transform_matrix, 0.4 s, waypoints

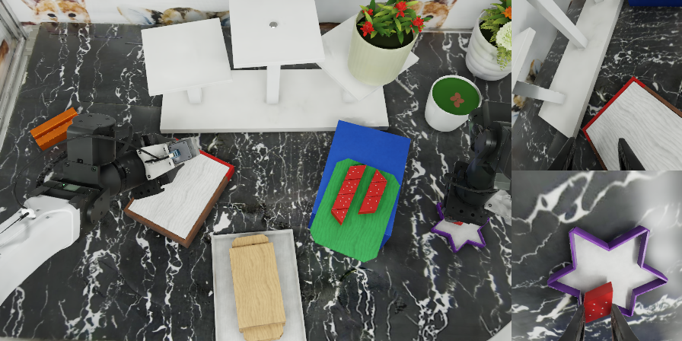R 304 -338 29, -1 0 -100, -94 33 1, 25. L 372 163 108, 61 -52 -59, -79 -34 -51, 39. Camera -17 6 836, 44 1 -90, 2 -100 -1
right matrix: -0.332 -0.943 -0.013 0.304 -0.943 0.332 0.001 -0.338 0.003 0.012 -1.000 0.029; gripper: 0.025
left matrix: -0.062 -0.790 0.610 0.372 -0.779 -0.343 -0.525 0.163 0.624 -0.508 -0.594 0.108; gripper: 0.039

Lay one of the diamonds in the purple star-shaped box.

right matrix: -0.324 -0.946 0.000 0.310 -0.946 0.324 -0.004 -0.336 0.003 -0.002 -1.000 0.027; gripper: 0.018
left matrix: -0.062 -0.790 0.610 0.372 -0.779 -0.344 -0.525 0.163 0.624 -0.507 -0.594 0.109; gripper: 0.040
